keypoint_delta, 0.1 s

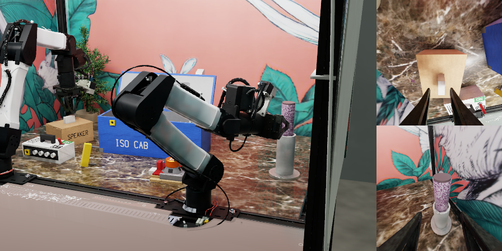R 245 345 1236, 71 19 68, 69 0 -72, 70. L -429 399 1609, 2 100 3, 73 1 -69, 38. Camera 518, 0 27 96, 100 0 0

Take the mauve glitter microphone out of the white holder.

R500500500497499503503499497 L526465450518499521516495531
